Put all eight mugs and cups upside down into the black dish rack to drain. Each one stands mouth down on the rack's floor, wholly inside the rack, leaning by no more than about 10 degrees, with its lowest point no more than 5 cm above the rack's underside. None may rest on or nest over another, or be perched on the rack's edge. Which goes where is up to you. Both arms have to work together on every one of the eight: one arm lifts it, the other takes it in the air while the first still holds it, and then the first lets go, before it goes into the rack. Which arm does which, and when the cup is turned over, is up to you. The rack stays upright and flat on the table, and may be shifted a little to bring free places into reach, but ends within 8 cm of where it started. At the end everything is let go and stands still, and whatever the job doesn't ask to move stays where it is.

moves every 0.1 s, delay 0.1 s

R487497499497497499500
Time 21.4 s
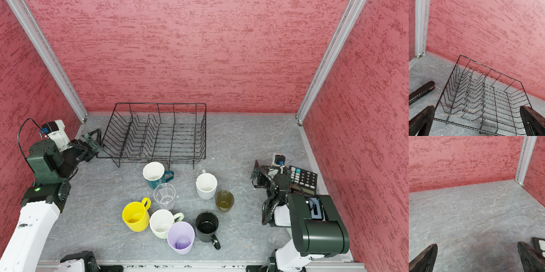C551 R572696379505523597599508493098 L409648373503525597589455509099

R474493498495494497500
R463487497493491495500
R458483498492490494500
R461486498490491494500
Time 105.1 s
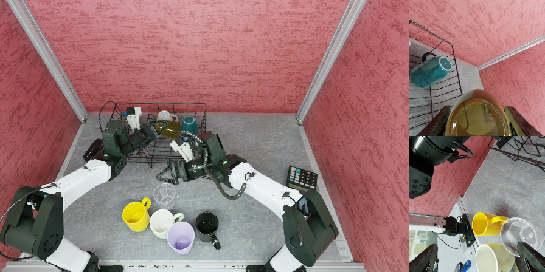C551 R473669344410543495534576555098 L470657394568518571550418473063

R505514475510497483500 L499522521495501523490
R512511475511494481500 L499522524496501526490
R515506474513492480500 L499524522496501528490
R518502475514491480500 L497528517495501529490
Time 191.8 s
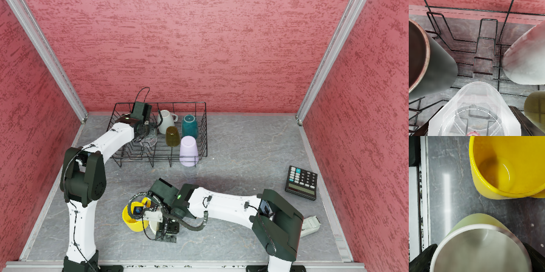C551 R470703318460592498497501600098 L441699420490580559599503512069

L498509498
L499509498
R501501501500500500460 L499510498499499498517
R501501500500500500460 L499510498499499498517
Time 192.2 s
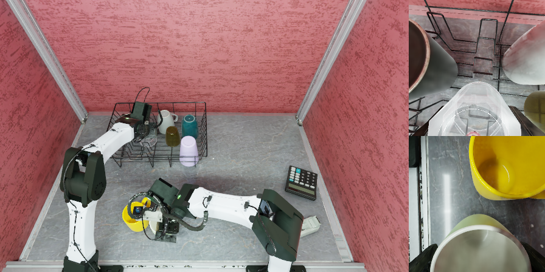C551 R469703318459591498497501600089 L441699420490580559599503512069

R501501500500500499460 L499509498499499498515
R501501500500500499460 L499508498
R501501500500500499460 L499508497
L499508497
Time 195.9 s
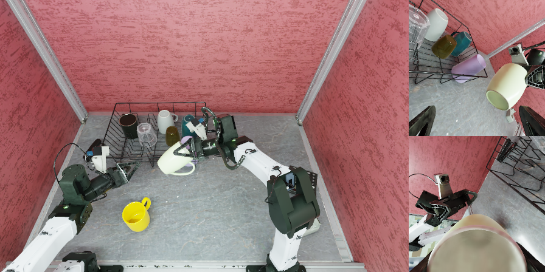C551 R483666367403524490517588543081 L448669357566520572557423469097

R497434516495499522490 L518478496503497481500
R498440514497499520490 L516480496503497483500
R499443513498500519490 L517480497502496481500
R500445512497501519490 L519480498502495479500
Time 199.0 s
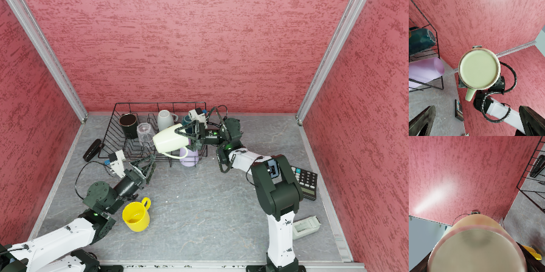C551 R480655377401489491488596525081 L466658356562488578518406471097

R500488501502502502490 L500498498
R500488501502502502490 L500498498
R501488501502502502490 L500498498
R500488500502501502490 L500498498
R500488500502501502490 L500498498
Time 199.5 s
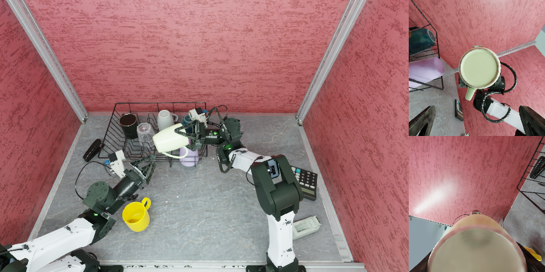C551 R480655377401489492487596525081 L466658356562488578518406471097

R500489500 L500498499
R500489500
R500489500
R500489500
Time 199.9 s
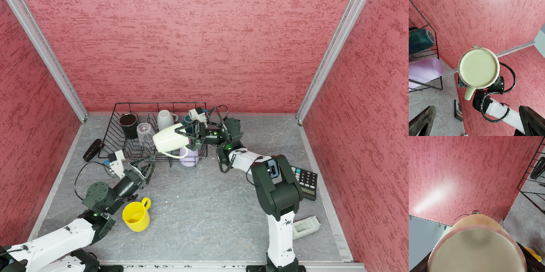C551 R480654377401489492487596526081 L466658356562488578518406471097

R500493500 L501497505
R500497500501500501490 L501494511500500499500
R500497500 L503490522
R500498500 L505485532500499499500
L507481534
L508483529
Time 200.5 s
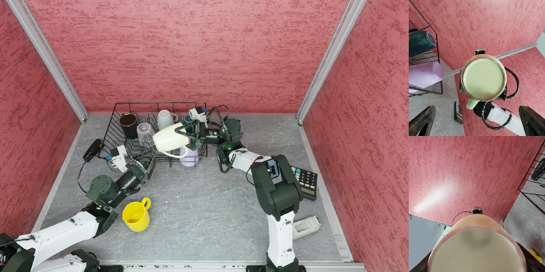C551 R480654377401488492486595527081 L467656362561489578518406472097

L507488525
L504492518
L505493515
L506492513
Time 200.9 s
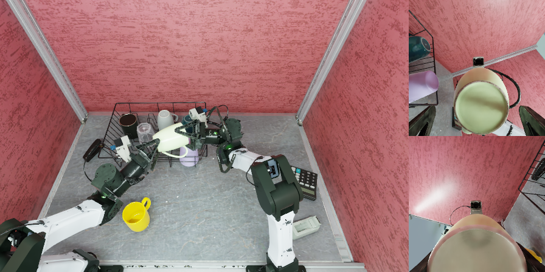C551 R480654377401488492486595527081 L469654368561488578517406472097

L507493514
L506495514
L506495512
L507496510
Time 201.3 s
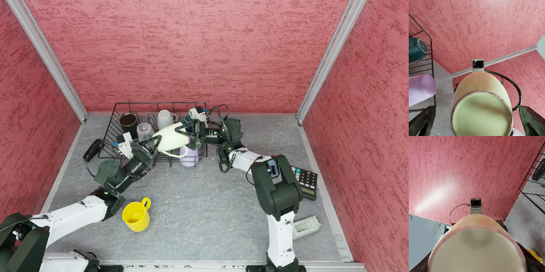C551 R480653377401488492486595527081 L470653371561488578517406472097

L508495510
L508496509
L505496508
L504495506
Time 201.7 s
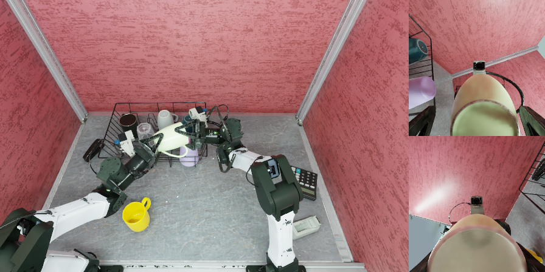C551 R480653377401488492486595527081 L471653373561488578517406472097

L503495505501500499460
L504495505501500499460
L503498505500500500460
L503501505499499500460
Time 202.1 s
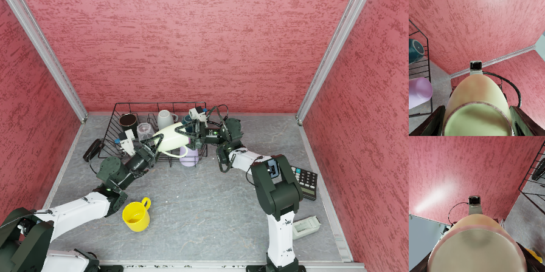C551 R480653377401488492486595527081 L472651373562486578516406470074

L503501505499499500460
L502500506499499500460
L503500506
L503501505
L503501505
L503501505
L503500506
L502501506
L502501505
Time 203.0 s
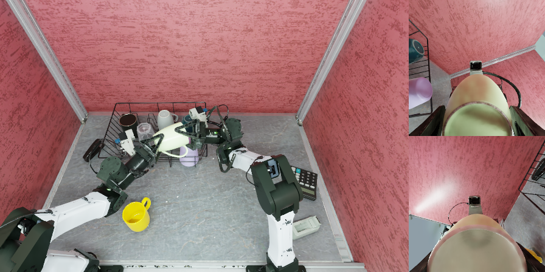C551 R480653377401488492486595527081 L472651373562486578516406470074

L501500504
L501500504
L501500504
L501500504
L501500505
L501501504
L501501504
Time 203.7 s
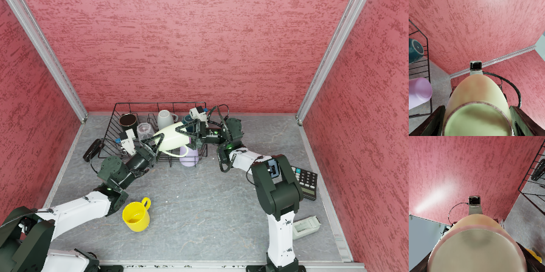C551 R481653378401488492486595527081 L472651373562486578516406471074

L500500503
L500501503
L500501503
L500501503
L500501503
L500501503
L500501503
L499501502
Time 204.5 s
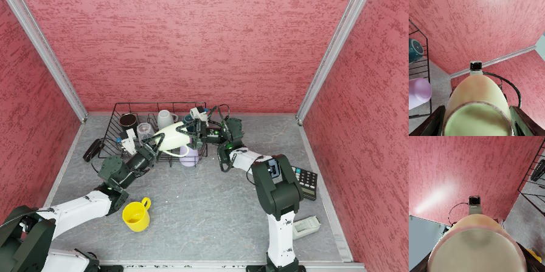C551 R481653378401488493486595526081 L472651373562486578516406471074

L499501502
L499501502
L499501501
R499500499500500500518 L499501501
R499500499500500500518 L499501501
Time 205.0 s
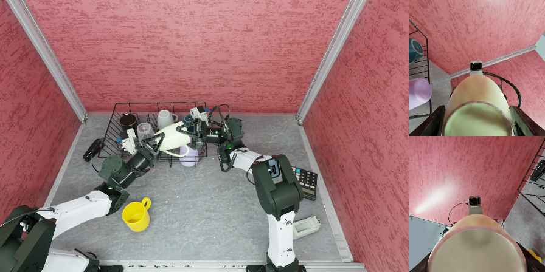C551 R481653378401488493486595526082 L473651374562486578516406471074

R499500499500500500517 L499501501
R500502499 L499496500
R500502499 L499496499
R500502499 L499496499
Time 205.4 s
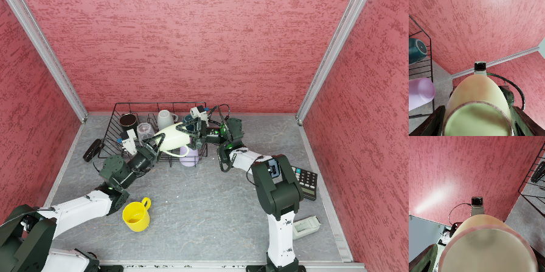C551 R481653378401487493486595528098 L472653374561488579517405473074

R500502499 L499496499
R508502503 L496496497
R516501507 L492496495
R528501513 L487496493
R537501517499499498500 L483497489501501501490
R536505518501502496500 L476499493500502504490
R528510512501503494500 L472501498499502508490
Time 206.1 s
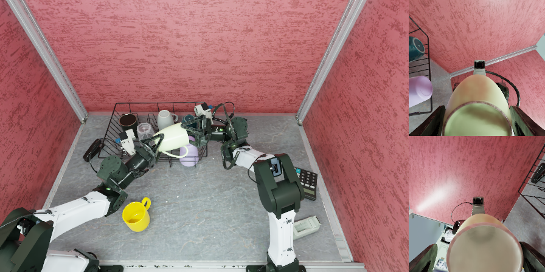C551 R487651381401487493486594529098 L471652373562488577516405472074

R507516498503505490500 L473501505498505513490
R492519485504506487500 L478494506499510516490
R483521476505508484500 L483482507501514518490
R479527476505510483500 L485473508504516519490
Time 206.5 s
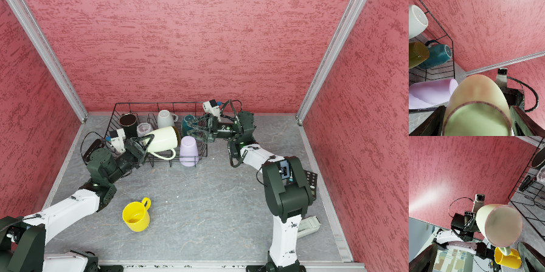C551 R490650382400493499493591540099 L460659378562506578529406484074

R479538480503512482500 L487475507504517520490
R480547482501514481500 L487485507501518521490
R482548483501514480500 L486496508498518522490
R483544482503514480500 L485502509496517522490
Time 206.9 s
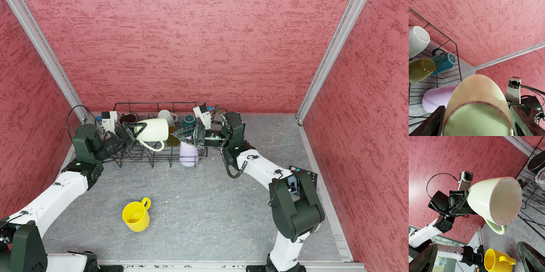C551 R481652374401505509509585551099 L453651384567518572544412481074

R484538481505515480500 L484503507495517522490
R485536480506515481500 L483501506496517521490
R486536481505515481500 L484500503497517521490
R487537482505515481500 L483502501496516521490
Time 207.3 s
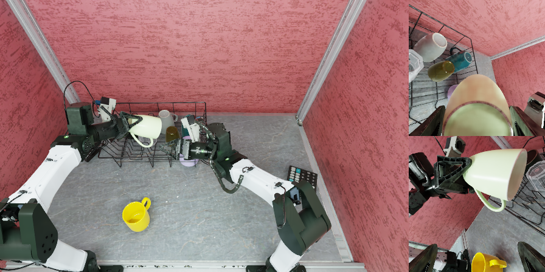C551 R473657366404517522527576558099 L446652392568539563561423482074

R488538483505516480500 L485506497496515521490
R489538483506516480500 L485508495496514521490
R490538481505515479500 L484511494497512522490
R492539481504515477500 L482512495497511522490
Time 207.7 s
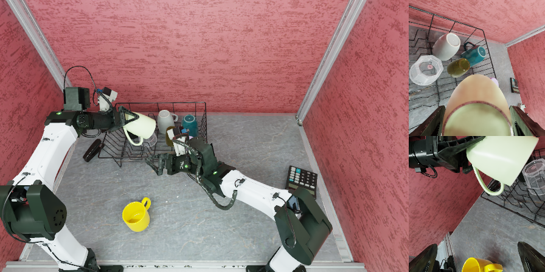C551 R464662359411527536545564562099 L441653395563556553575438477074

R493541479502515475500 L480511497497510522490
R493541478501514474500 L479511498497509522490
R492538478500514473500 L479510498497509523490
R490541479499514472500 L479510497497508523490
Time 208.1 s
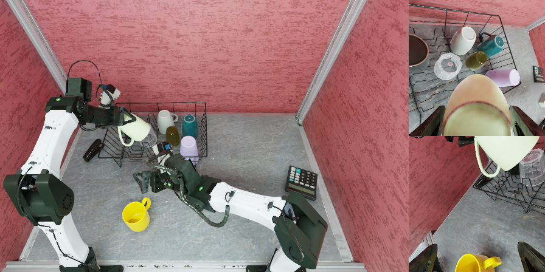C551 R457667349421539547561550561099 L435656397552572546586456472074

R491550479498514470500 L479510498497508523490
R494556477497514468500 L481511498496508522490
R496557477497514467500 L481511499496508522490
R499552478498514469500 L483512498495508521490
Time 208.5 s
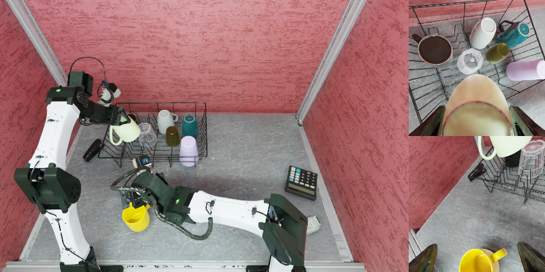C551 R448672339435552555575533557099 L428659400535583543592477468074

R506545486498512475500 L489509495496507516490
R511542489498511477500 L492511493496506512490
R513540492497511478500 L494511493496505509490
R509536491498510480500 L495511496497504508490
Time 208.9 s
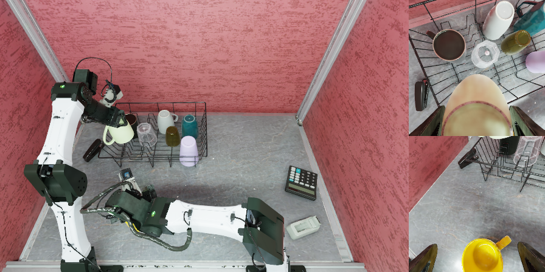C551 R444678333449562560584518552099 L424662400522590539593493464074

R509536489497508481500 L496511498498504506490
R513535492497506483500 L499509498498503504490
R514533496497506485500 L500511498498503502490
R514531497498506486500 L501511499
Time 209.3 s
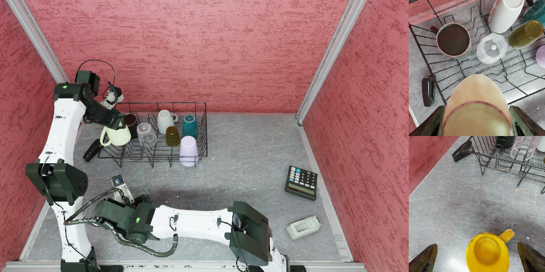C551 R442681329458566563587511548099 L422665400516592537593499463074

R511529496498505487500 L502512499
R510529494498504487500 L502508500501502500490
R510530494498504486500 L502502500503502500490
R511529496498504487500 L502496500504502500490
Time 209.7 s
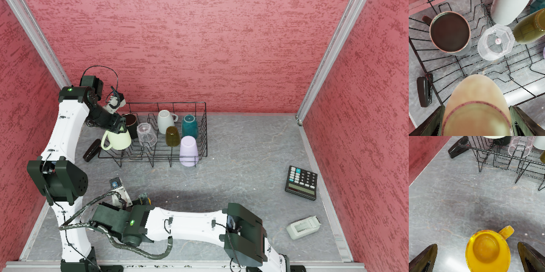C551 R441682328462567564589507546099 L421672400515594532593498462074

R512527498498504488500 L503489499505502500490
R514526499498504489500 L504484498505502499490
R514524500498503490500 L504484496505502499490
R513523500498503491500 L504484495504502499490
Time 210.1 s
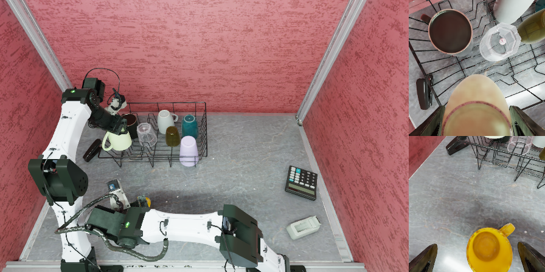C551 R441683327465568564589504545099 L421674401514594532593500462074

R513524500498503491500 L504484495504502499490
R513524500498503491500 L504483494504502498490
R513523500498502491500 L504483494504502498490
R513524500498502491500 L504483494504502498490
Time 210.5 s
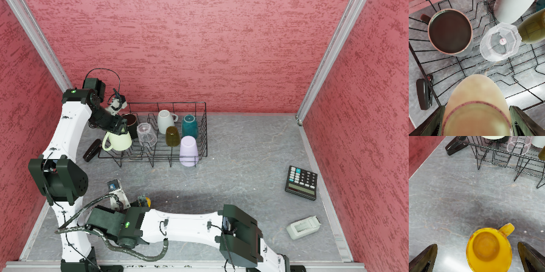C551 R441683327465568564590505544099 L421674401513594532593500462074

R512524500498502491500 L504483494504502498490
R512524500498502491500 L504483494504502498490
R512524500498502491500 L504483494504502498490
R513524500498502491500 L504484495504502498490
R512524500498502491500 L503488497503502498490
R512523500498502491500 L503495499
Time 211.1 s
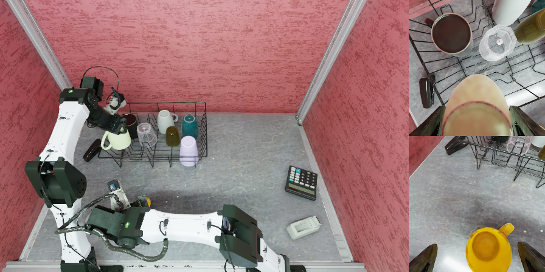C551 R441684327465568564590504544099 L421670400514593535592501461074

R511522500498502491500 L503501500
R511520500498502492500 L502503500
R510518500498502493500 L502503500
R509516500499502494500 L502503501
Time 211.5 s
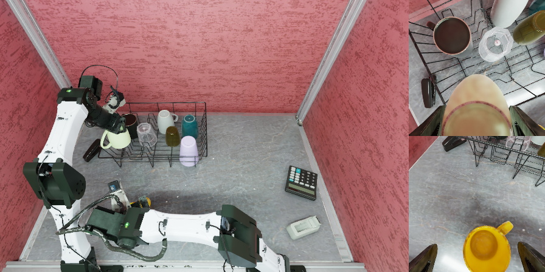C551 R442685327467569564590502544099 L421669399514592536592502461074

R509516500499502494500 L502503501
R509516500499502494500 L502503501
R509516500499502494500 L502503501
R509516500498502494500 L502503501
R509516500498502494500 L502503501
R508515500499501494500 L502503501
R507513500499501495500 L502503501
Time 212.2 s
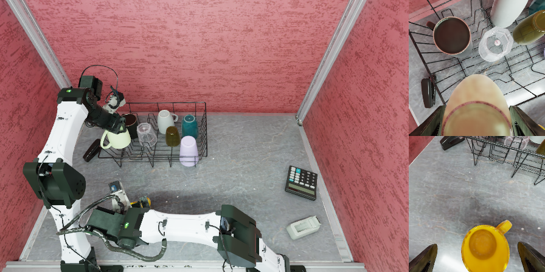C551 R442686327468570564590502543099 L421669399514592536592502460074

R506512500499501495500 L502503501
R506512500499501495500 L502503501
R507512501499501495500 L502507501
R507511501499501496500 L501512501501501498490
R507511501499501496500 L501515501
R508511501499501496500 L501511501503501498490
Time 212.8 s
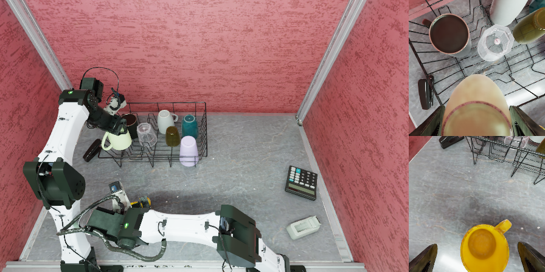C551 R443686327469570564590501543099 L422673399515593534592500460074

R508511501499501496500 L501504505505500498490
R509511502499501496500 L501500506506500498490
R509511502499501496500 L501500506505500498490
R510511502499501496500 L501503505504500498490
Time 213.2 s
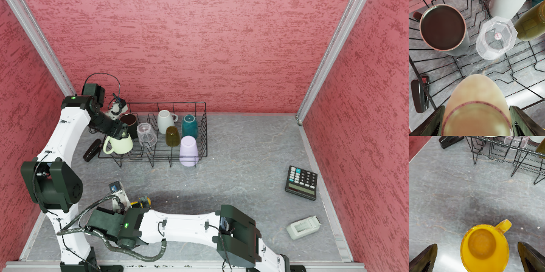C551 R443687327469570564590501543099 L422676398516592535591500459074

R509510502499501496500 L501503504503500498490
R509509502499501496500 L501501503
R508508502499501497500 L501497503
R508508502499501497500 L501496503
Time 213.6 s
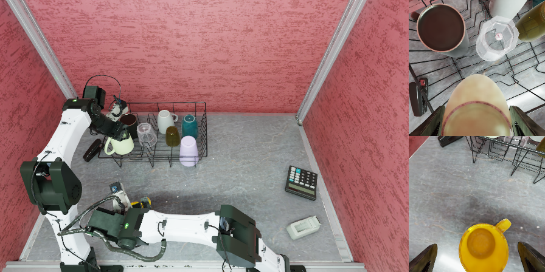C551 R443687327469570564590500543099 L422678399516592537591500459074

R508508502499501497500 L501496502
R508508502499501497500 L501497501
R508508502499501497500
R507506502
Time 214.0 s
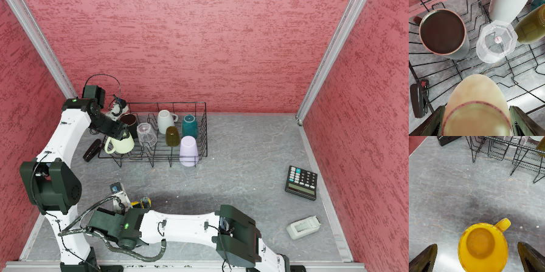C551 R444688327470571564590499543099 L422678399517591538591500459074

R505502502
R503500501
R502499500
R503499500
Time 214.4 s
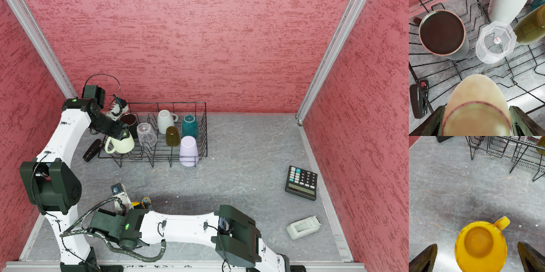C551 R444689327471571564590498543099 L423677399517591538591500459074

R503499501
R502499501
R502499500
R502499500
R502499500
R502499500
R502499500
R502499500
R502499500
R502499500
R502499500
R502499500
hold
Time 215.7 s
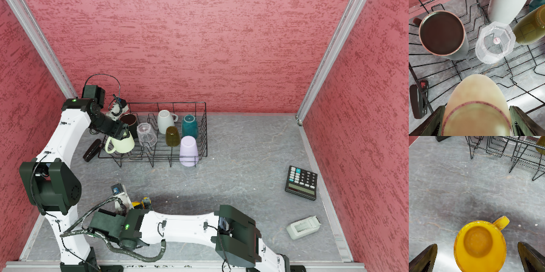C551 R445690327471572564590498543099 L423677399518591538591500459074

hold
R500498500
R500498500
R500502500 L499504500
R500507500 L498507500
R500515500 L497513500
R498519500 L497517501
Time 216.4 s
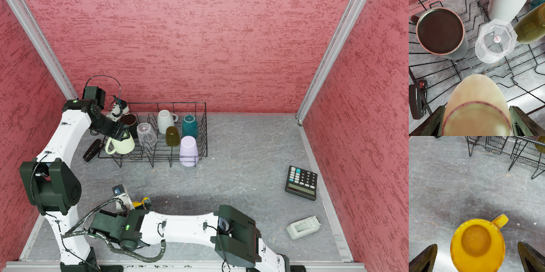C551 R446692326473572564590496543099 L423679399518591538591499459074

R495521501500500503500 L497522503
R492519501501500504500 L498523503
R491515502501500504500 L499519503
R491514501501500504500 L500516503
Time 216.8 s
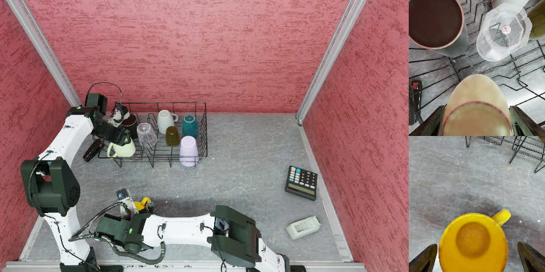C551 R447698326474573563590495543099 L422687399517591537591499459074

R492514502 L500512502
R493515501 L500511501
R494515501 L500510501
R494515501 L501508501
